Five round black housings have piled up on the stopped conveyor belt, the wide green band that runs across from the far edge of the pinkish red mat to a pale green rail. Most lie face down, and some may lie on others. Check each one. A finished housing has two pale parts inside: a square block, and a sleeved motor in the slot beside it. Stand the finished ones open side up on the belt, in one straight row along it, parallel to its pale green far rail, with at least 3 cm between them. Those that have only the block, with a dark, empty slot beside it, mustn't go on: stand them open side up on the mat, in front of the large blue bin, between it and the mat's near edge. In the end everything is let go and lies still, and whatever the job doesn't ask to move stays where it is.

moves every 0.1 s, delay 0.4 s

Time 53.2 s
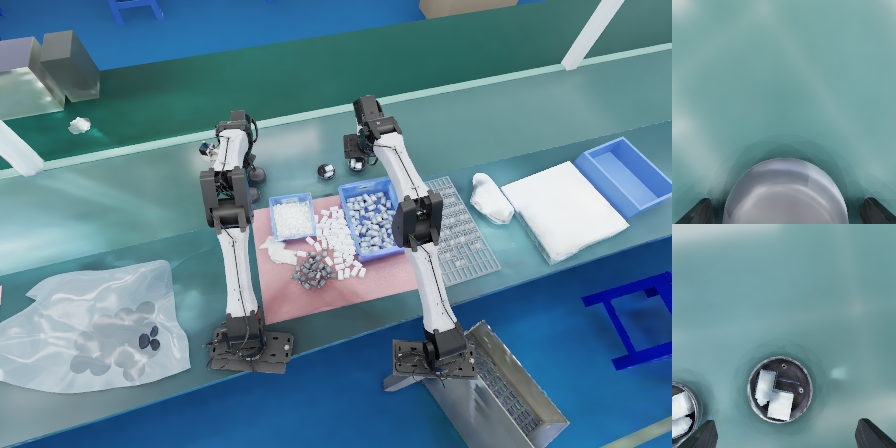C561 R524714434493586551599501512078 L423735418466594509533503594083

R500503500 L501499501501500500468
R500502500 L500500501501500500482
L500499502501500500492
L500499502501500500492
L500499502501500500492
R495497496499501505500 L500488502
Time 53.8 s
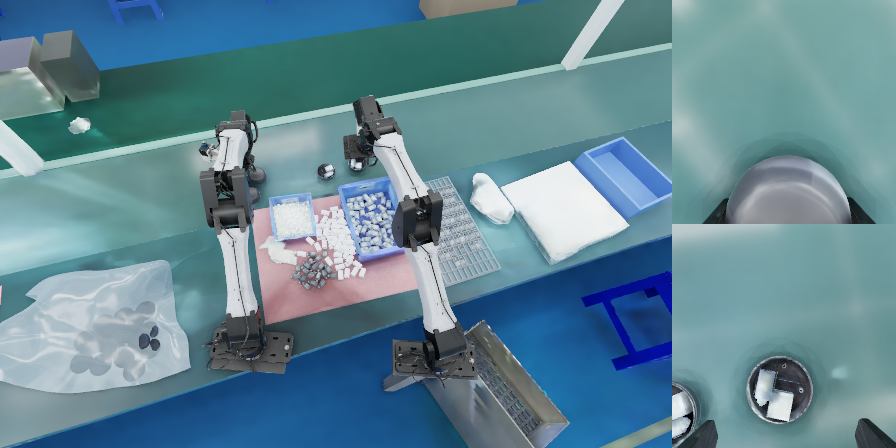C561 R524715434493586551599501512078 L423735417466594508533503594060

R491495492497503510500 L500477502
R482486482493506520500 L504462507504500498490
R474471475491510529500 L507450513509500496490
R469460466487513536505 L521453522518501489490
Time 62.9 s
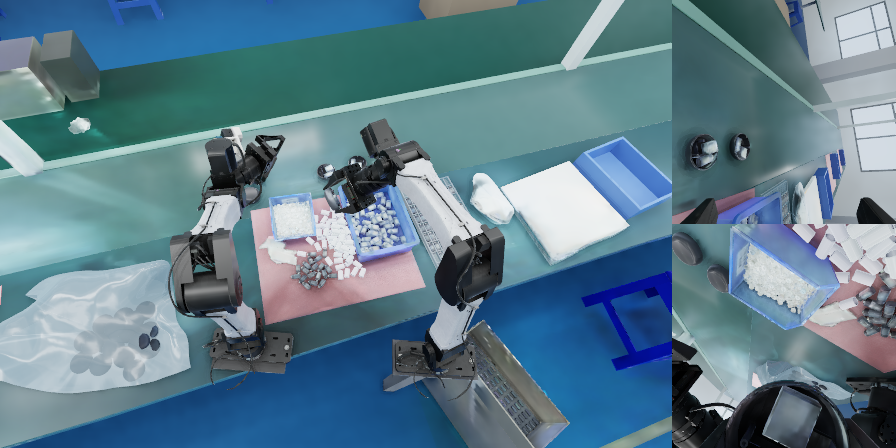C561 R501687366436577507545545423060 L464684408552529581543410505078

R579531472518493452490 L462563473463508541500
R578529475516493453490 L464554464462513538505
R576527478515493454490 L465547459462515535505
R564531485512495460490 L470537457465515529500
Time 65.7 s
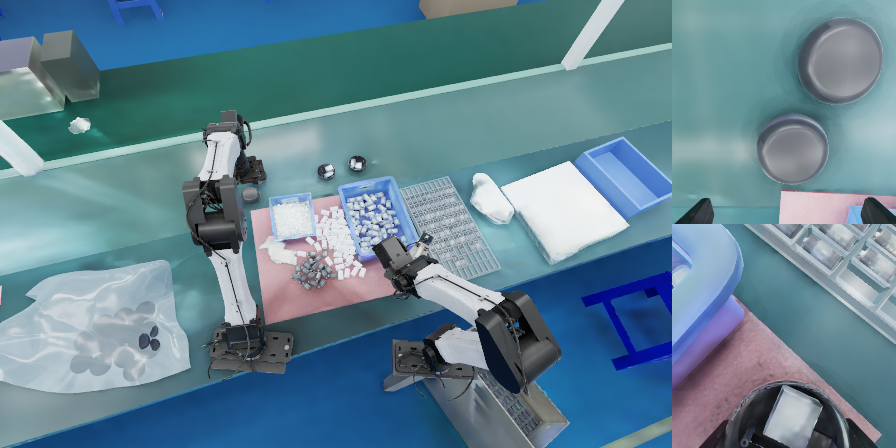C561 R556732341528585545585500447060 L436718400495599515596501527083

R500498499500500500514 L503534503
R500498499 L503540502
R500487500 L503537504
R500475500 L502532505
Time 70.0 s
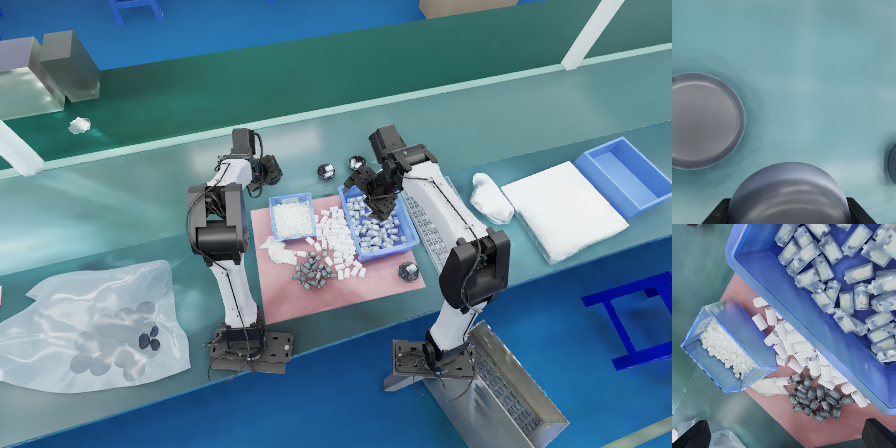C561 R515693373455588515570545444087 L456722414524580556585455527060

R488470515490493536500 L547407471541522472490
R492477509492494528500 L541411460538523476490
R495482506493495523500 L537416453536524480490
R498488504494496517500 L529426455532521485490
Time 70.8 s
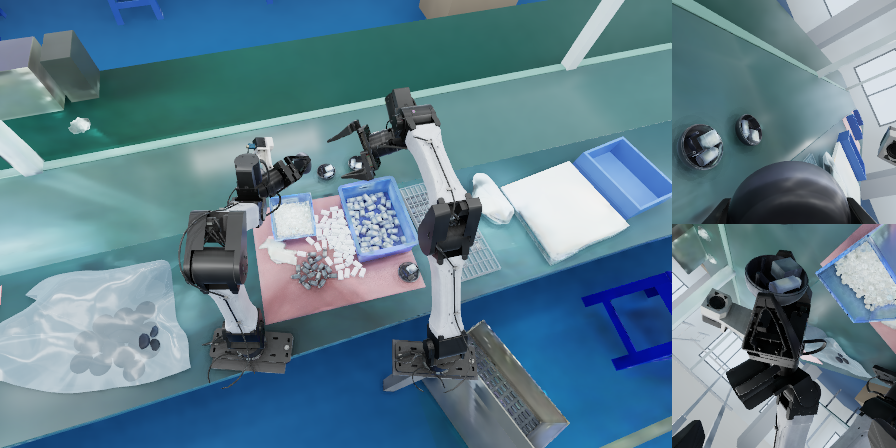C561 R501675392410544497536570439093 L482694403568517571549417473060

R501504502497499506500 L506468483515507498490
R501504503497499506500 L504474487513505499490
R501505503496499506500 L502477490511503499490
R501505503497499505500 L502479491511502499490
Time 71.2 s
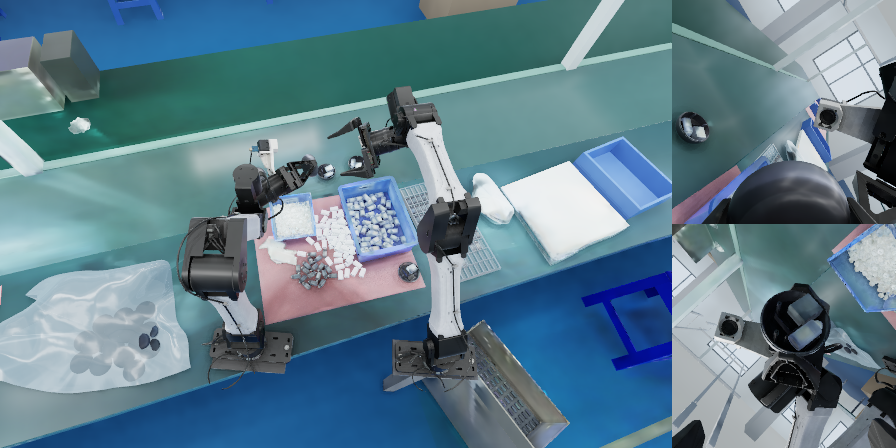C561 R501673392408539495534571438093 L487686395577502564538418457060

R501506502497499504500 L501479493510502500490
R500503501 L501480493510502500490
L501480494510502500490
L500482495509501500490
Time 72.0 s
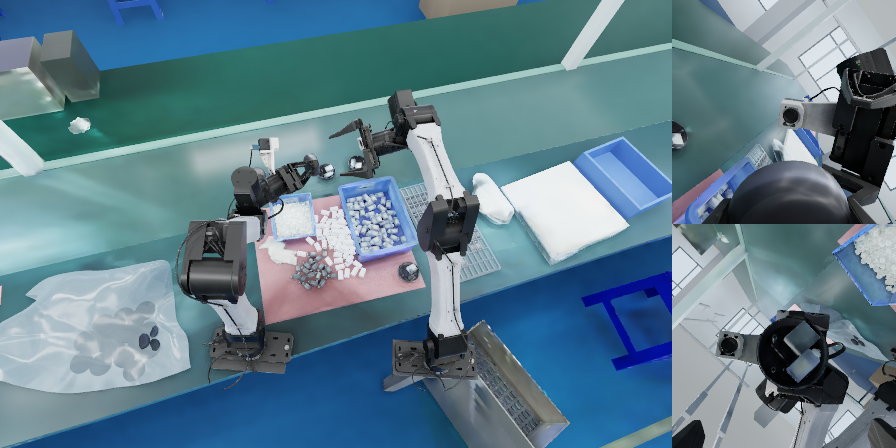C561 R501674393406534493530570436093 L488681392580496560534422448060

L500503501
L500504501
L500504501
L500503501
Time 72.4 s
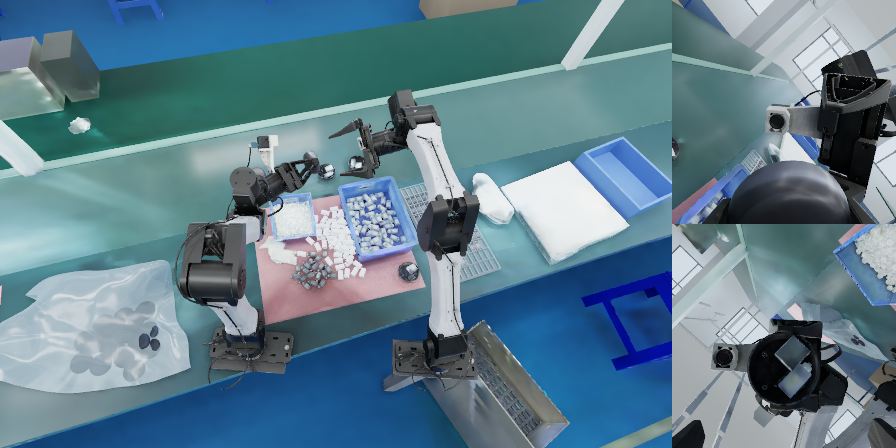C561 R501674392406533493530571436093 L488678391580492559534424444060

L500504501
L500503501
L500503501
L500503501
L500503501
L500503501
R491502499 L500503500
R481503499501500499500 L500503500
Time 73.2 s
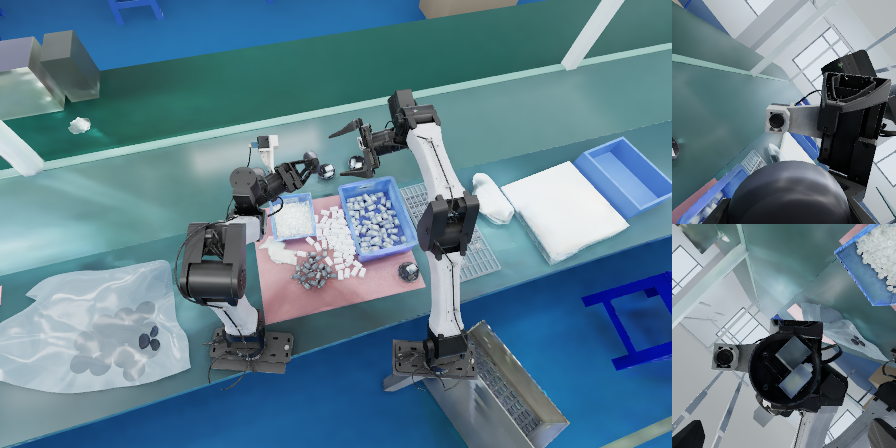C561 R501673393406533493530571436093 L488678391580492559534424444060

R474506498 L500503500
R466500495 L500503501
R466493494504501499500
R470487497506502500500
R479486499506502500500
R485487501506502501500
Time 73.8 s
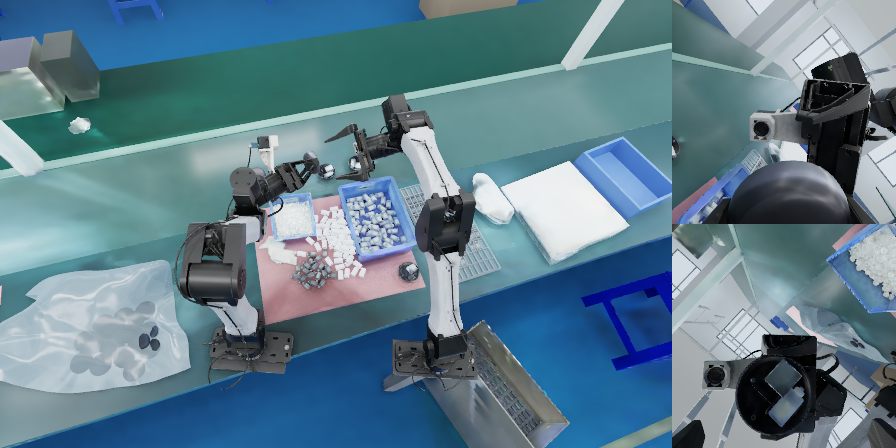C561 R497680393406534492531568433093 L488678391580493559534424445060

R489489500505502501500
R491490498503502500500
R493486496504502500500
R495482496504501500500
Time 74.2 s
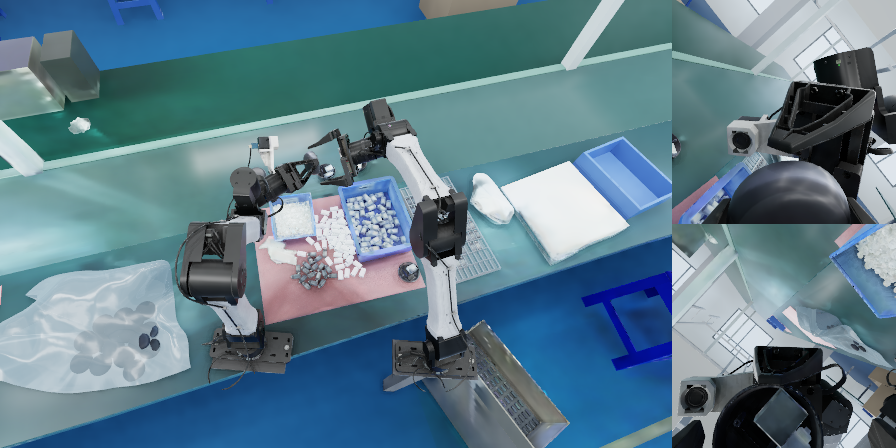C561 R488682391407535491532568434093 L488679392580493559534424445060

R497483495504501500500
R498482495504501501500
R498482495504501501500
R498484495504500501500
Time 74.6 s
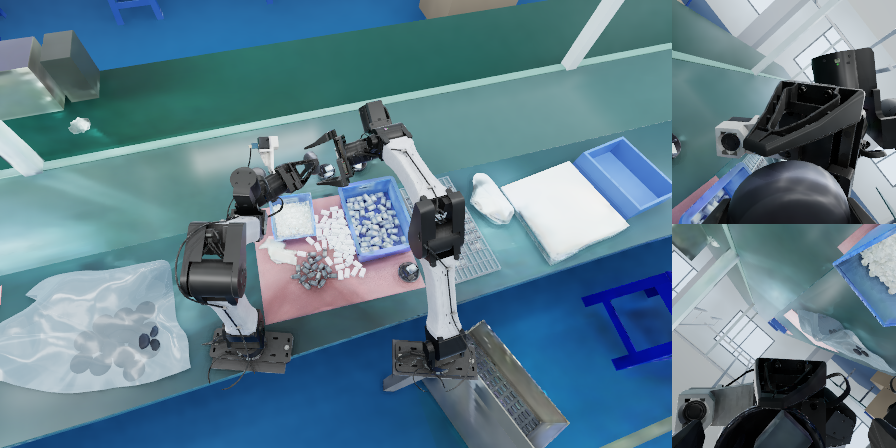C561 R486684392407535492531568434093 L488679392580493559534424445060

R498489497
R499498499
R499503501
R500504501
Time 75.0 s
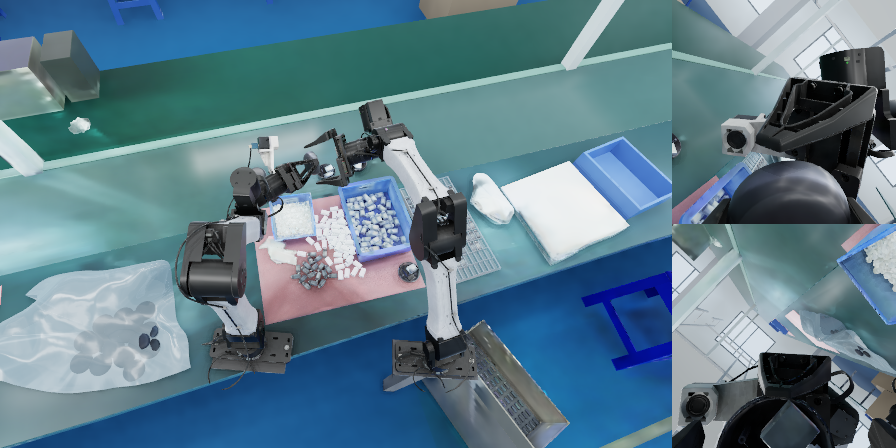C561 R486681392407535493531569435093 L488679392580493559534424445060

R500504501
R500504501
R500503501
R500503501
R500503501
R500503501
R500503501
R500503501499500499460
R500503501499500499460
R500503501499500500475
R500501501500500500491
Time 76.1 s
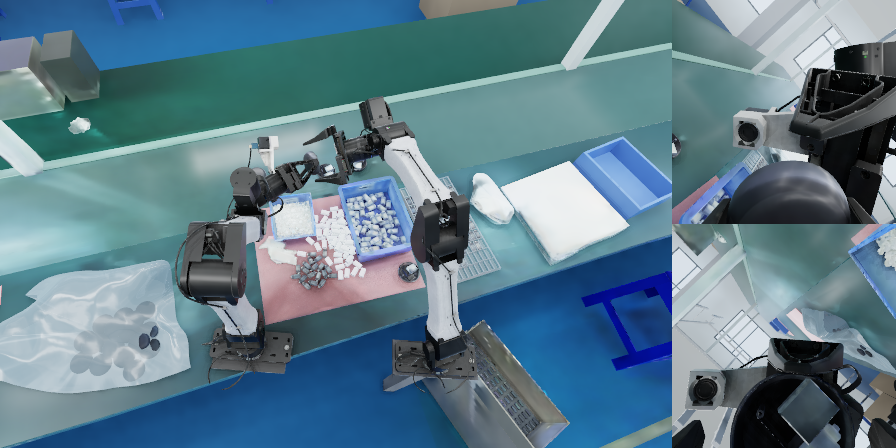C561 R485678391406534494530571437093 L488679392580493559534424445060

R500501501500500500491
R500501501500500500491
L500500499500501500519
L500500498500501500519
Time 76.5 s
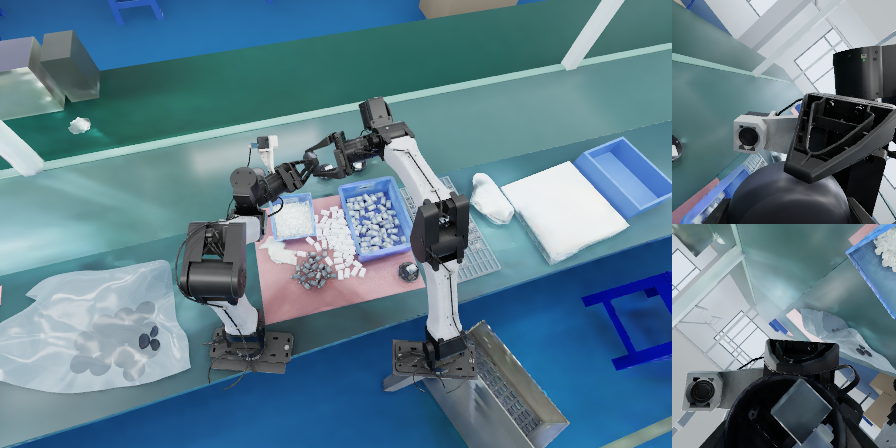C561 R486679391407535494531570436060 L488678392580493560535424445060

L499500498500500500514
hold
R510499505 L488500499
R519500510 L478500498499497501500
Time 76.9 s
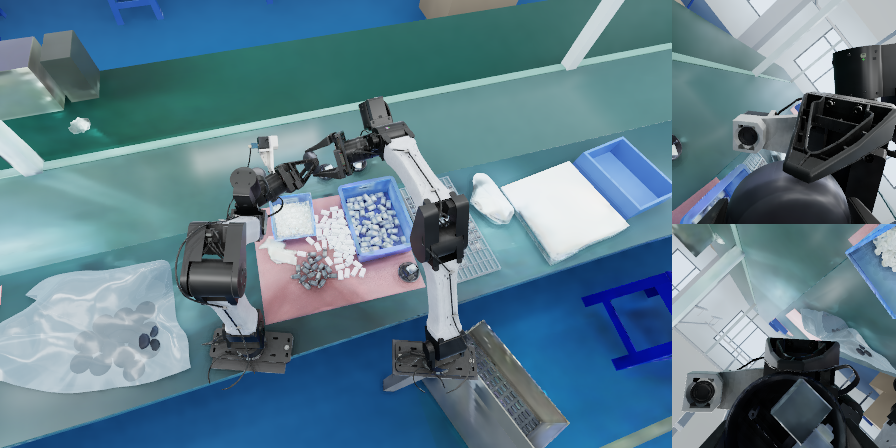C561 R486679391407535494531570436060 L488679392580493560534424445071

R529510520507501495490 L471505518496491503500
R537522527512503490490 L468510537492486506500
R541536534520504481490 L470516557489481510500
R540545537526504474490 L468525573486477514500
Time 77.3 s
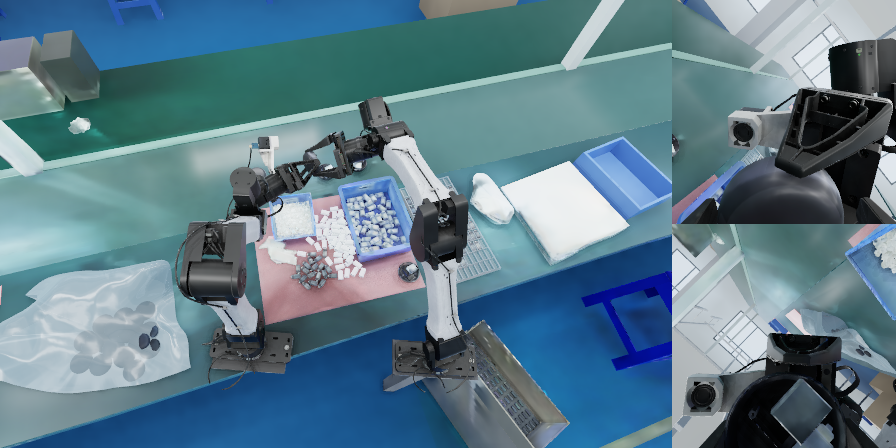C561 R486679392407535494531571436060 L488679391581493559534424445078

R541547540530502469490 L464542574481474520500
R545548543531501465490 L460554569477473524500
R551545544531500462490 L456560555474475528500
R556544544529499460490 L454563544473477531500
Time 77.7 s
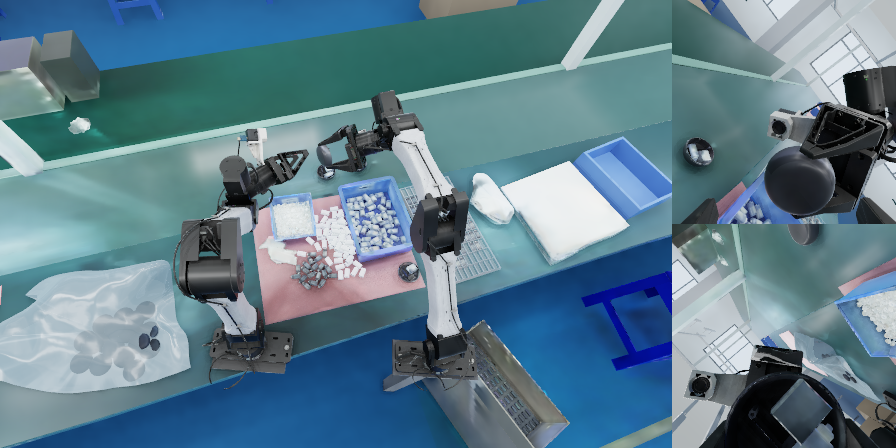C561 R495684402410544503535576446060 L480680401574501567544424452078

R564541543527498458490 L452564528471481535500
R568537542526497456490 L451565517469485537500
R572534537522496454490 L450562501467489539505
R574530535520495453490 L449559490466493540505
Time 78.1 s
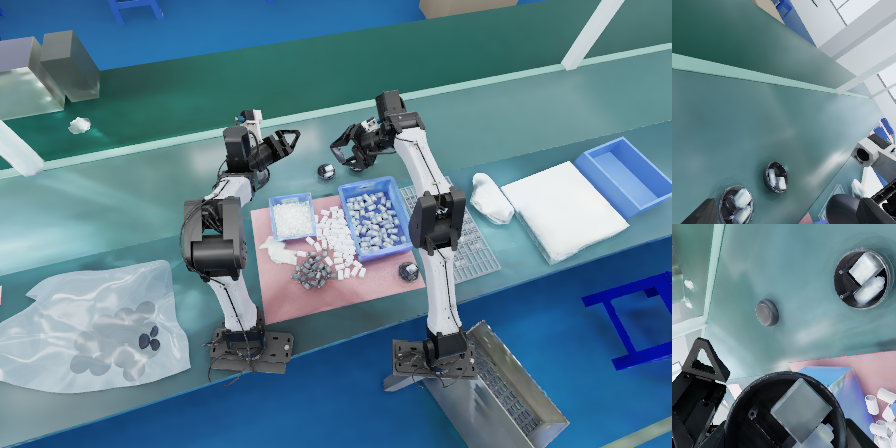C561 R505698415427565520558575470060 L470690423555527579566429478078

R575525534517494453490 L451553476465497538500
R577523530514495453490 L453547468465500537500
R568527527510496459490 L459537464468502531500
R558533523506497465490 L464528464472503527500
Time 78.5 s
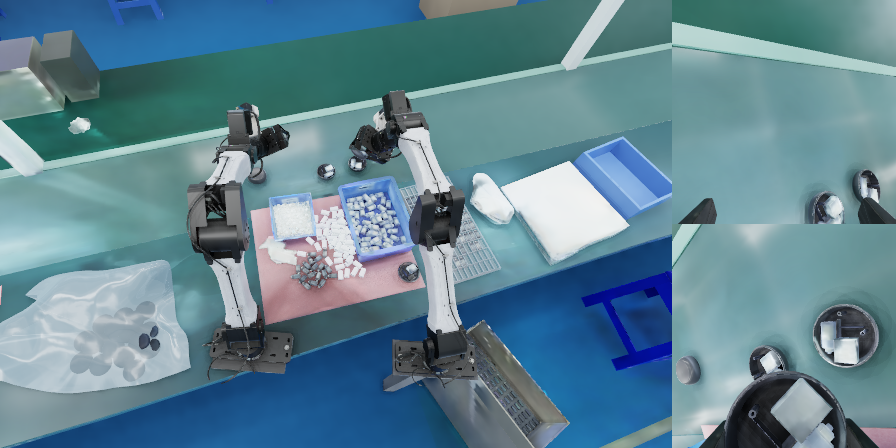C561 R522709428454581538584553489060 L458704431531561573587451503081

R540537522504498476490 L472520468478503520500
R525540521503499485490 L477514473482502516500
R516532516503500491490 L482510479487501512500
R511521513504501495490 L484507485490500509500
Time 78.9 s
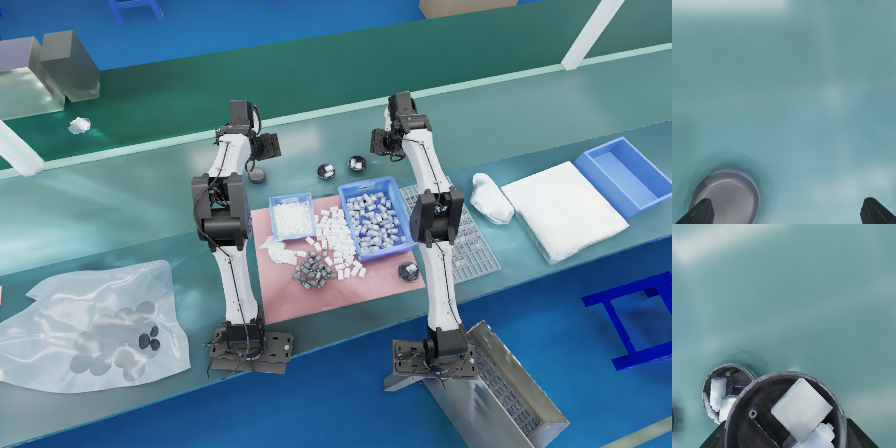C561 R541717437485586548599517501060 L448715427510585552598482512082

R510509510504501497490 L488505489493499507500
R509506507504501498490 L490504493495499505500
R508504505503501498490 L491503494496498504500
R509504502 L492503495496498503500
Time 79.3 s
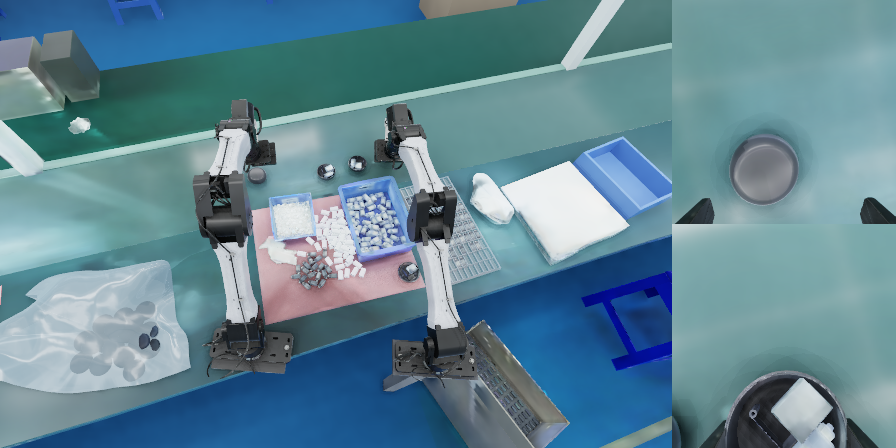C561 R547730441496588548600503504060 L444718421500592539599496509082

R509498502 L492503496497498503500
R509498500 L493502497497498503500
R509498499 L495502497
R509498499 L496501498
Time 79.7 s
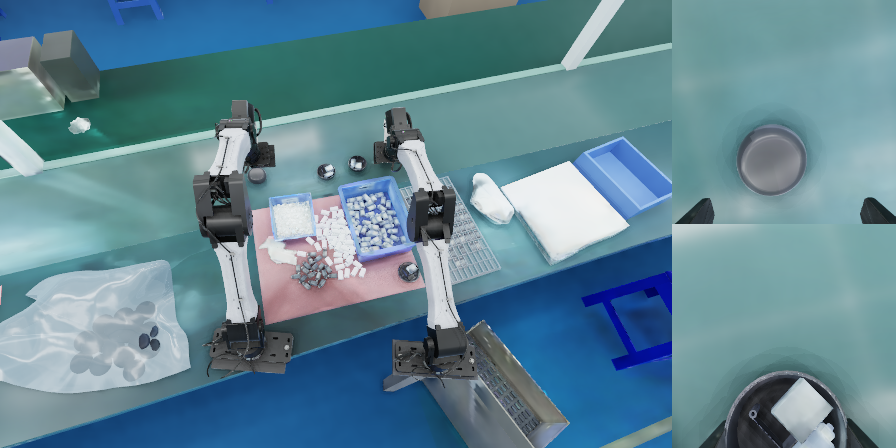C561 R547733443496586551600502505060 L443718419499593536600498508082

R508498498 L498500499
R508498497
R507498496
R505498497
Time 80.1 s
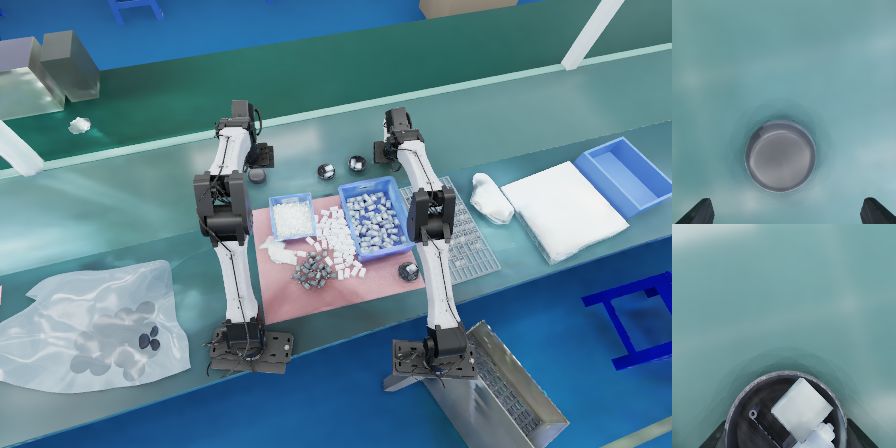C561 R547733444496585552600502505060 L441719418496594533600501509082

R503498497
R501498498
R499498498
R499498498
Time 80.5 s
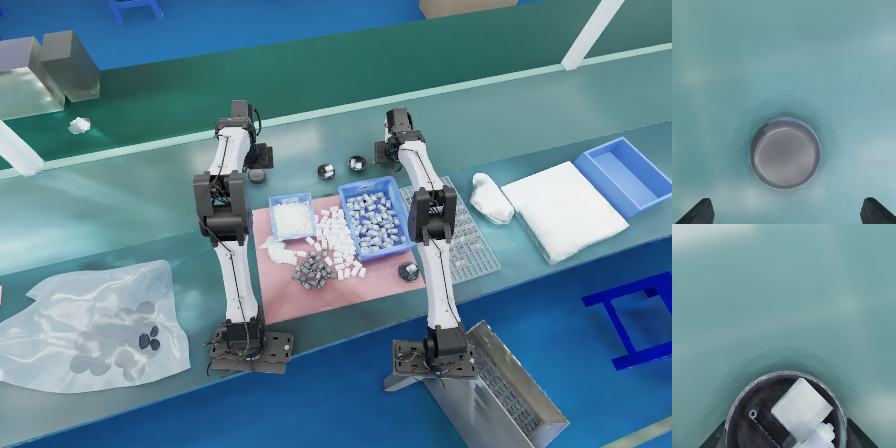C561 R548733444497585552600501504060 L441719418495594532600502510082

R499498499
R498498499
R498498500
R498498500
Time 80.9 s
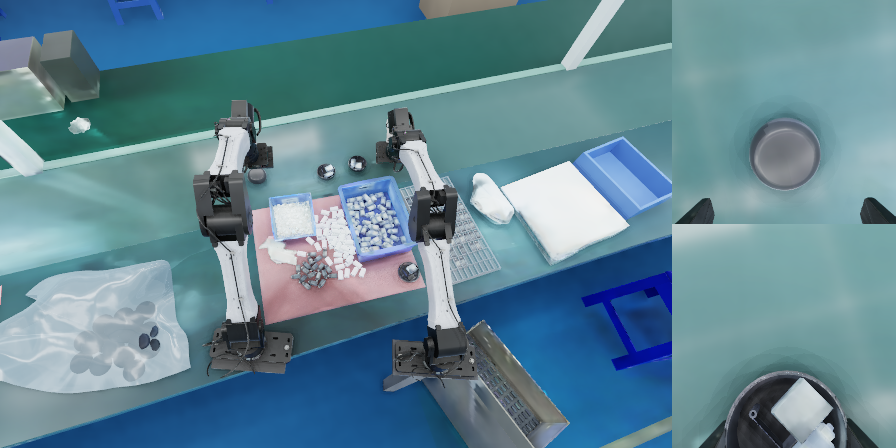C561 R549733444498585552600500503060 L441719418495594533600502510082

R498498501
R498498501
R498498501
R498498501500500501519 L499513503
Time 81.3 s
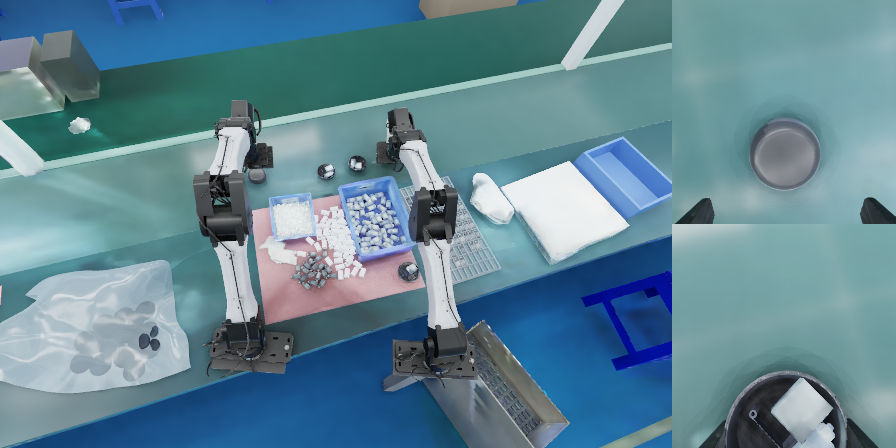C561 R549733443499586551600500503060 L441719418495594533600502510082

R498497501500500501519 L498525506
R498497502501500501514 L498534507
R498498505 L498541505
R498488501 L498537503
R498476498 L498530503
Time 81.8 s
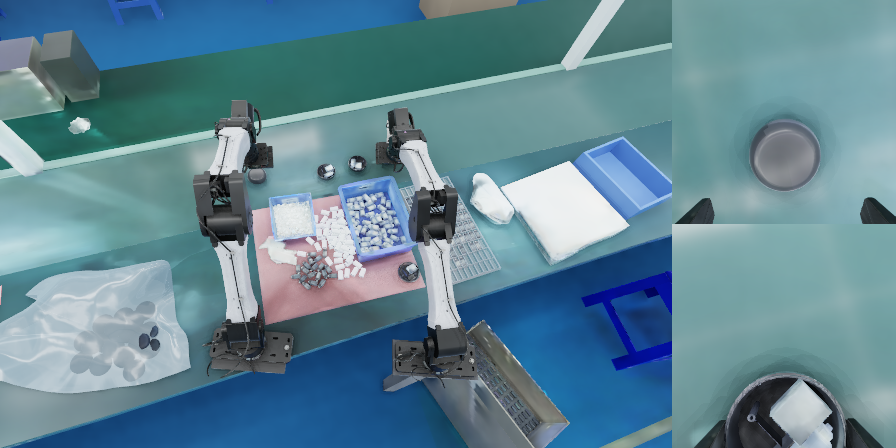C561 R549733442499587550600500503071 L441719419495594533600502510082

R498463494 L498521503
R499451491 L498516502
R499449493504500500500 L498512500
R499453495504500500500 L498510498
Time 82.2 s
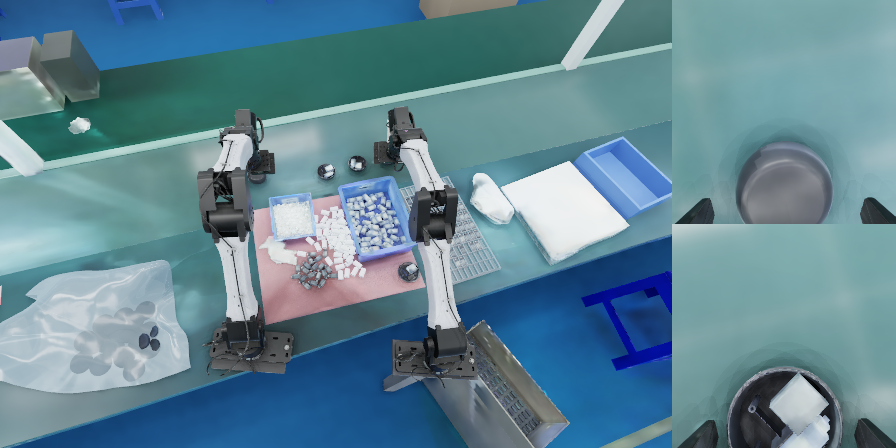C561 R549732442499587550600500503078 L441730421495595532600502510082

R499466497 L498509496
R499478497 L498509495
R499489496 L499509495
R499496496 L499509494
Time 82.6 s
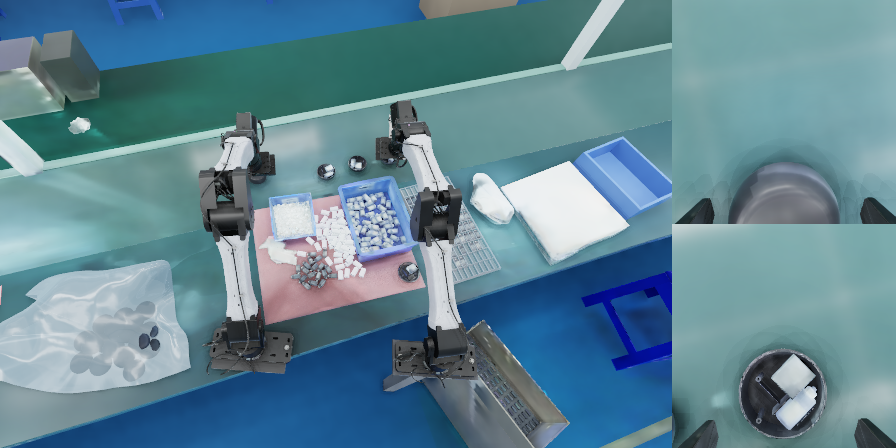C561 R550723440499587550600500503078 L440733422495594534599502510082

R499497498 L499508495
R499496500 L499505497
R499496500
R499496501
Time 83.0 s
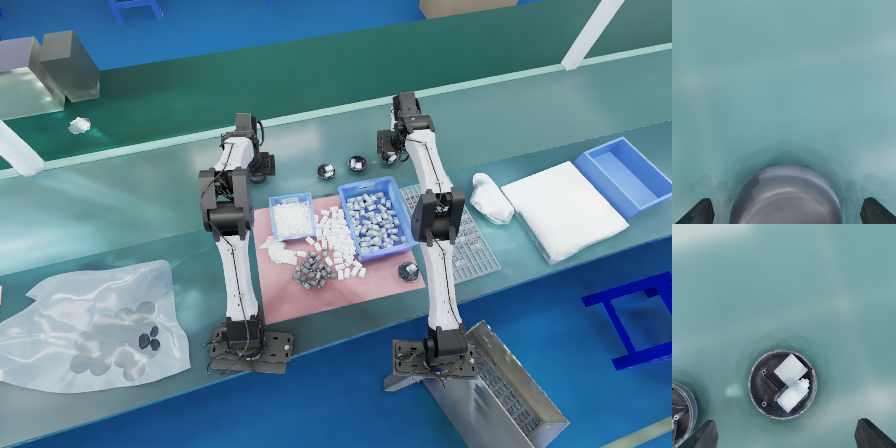C561 R550717439499586551600500503078 L440733422495594534599502510082

R500496501
R500496501
R500496501
R500496501
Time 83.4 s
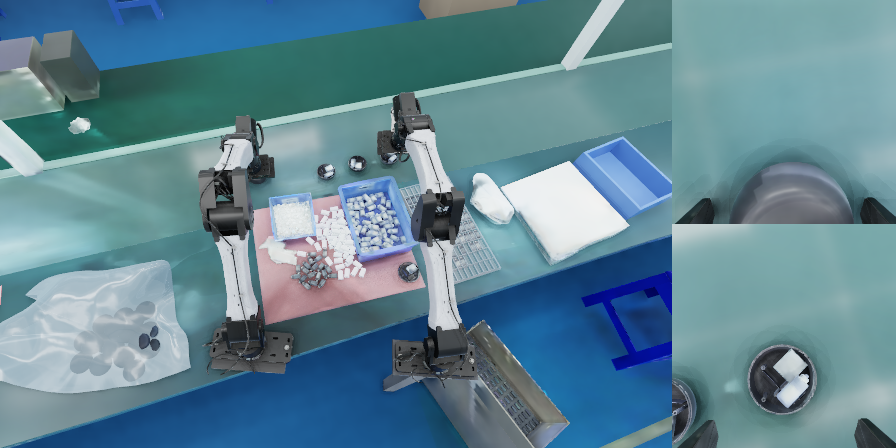C561 R550717439499586550600500503078 L440735421495594533599502510082

R500497501
R500497501
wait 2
R500502500
R500502500
R500502500
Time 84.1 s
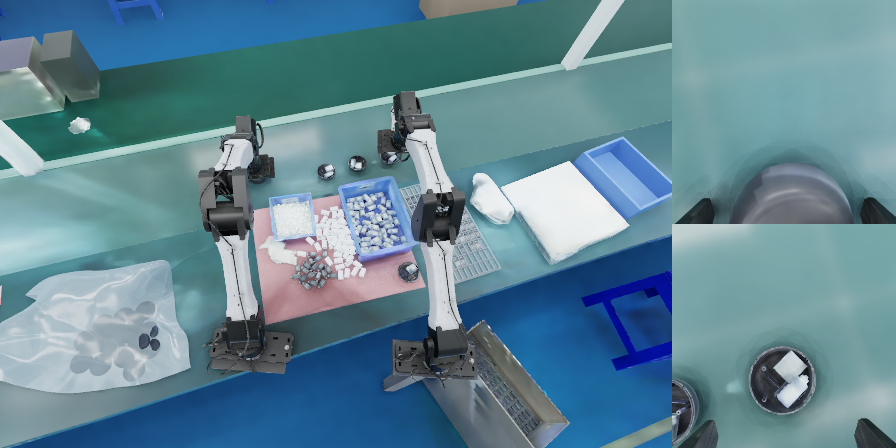C561 R550716439499586551600500503078 L440735421495594533599502510082

R500502500
R500502500
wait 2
L501500499500500500468
L501500499500500500468
L500500499500500500482
L501500499500500499492
L500500499500500500492
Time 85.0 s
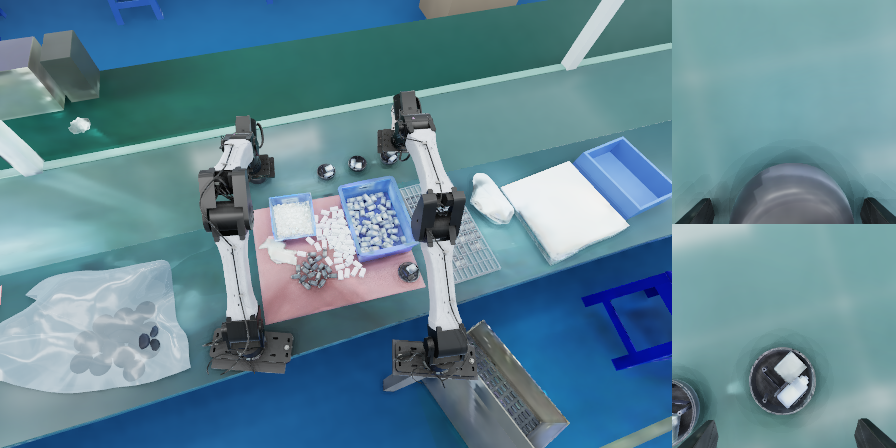C561 R550715439499586552600500503078 L440735421495594533599502510076

L500500499500500500492
R493499497499501504500 L500488499
R485496494498501509500 L500476499
R468490485496502518500 L504458503504498497490
R453482478494502526500 L508440507509496493490
R438471467490502534505 L517429517521492486490
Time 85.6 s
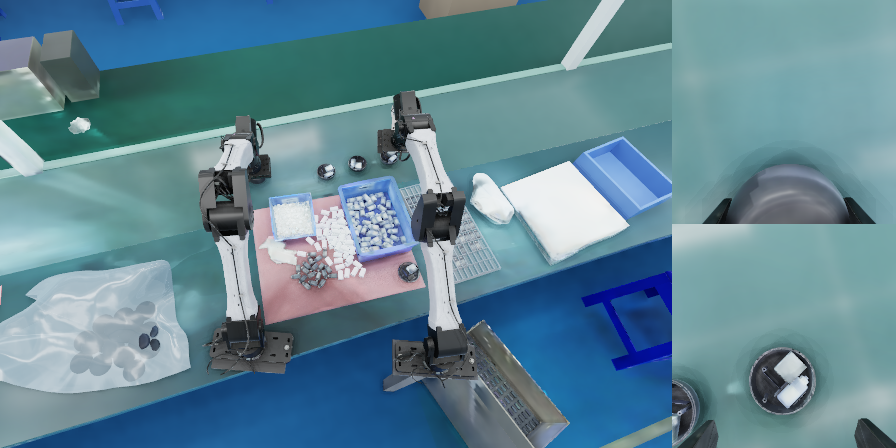C561 R550715439499586552600500502078 L440735421495594533599502510060

R427461461488502539505 L525420523531489479490
R425456453484502542505 L532417522537488473490
R426457447479503543500 L536419523540489469490
R431456442475503542500 L538418518541491466490
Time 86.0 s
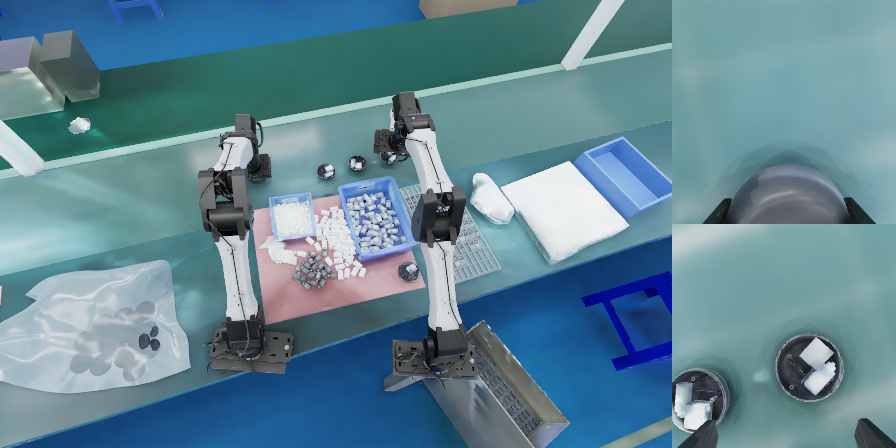C561 R543715436487587548599515498079 L441732420498595532599499511060

R434456440472502541500 L539413513542494464490
R439453437469501539505 L541406502542498463490
R442449435468500538505 L542397494543502463490
R448447434466499536505 L542395481542506463490
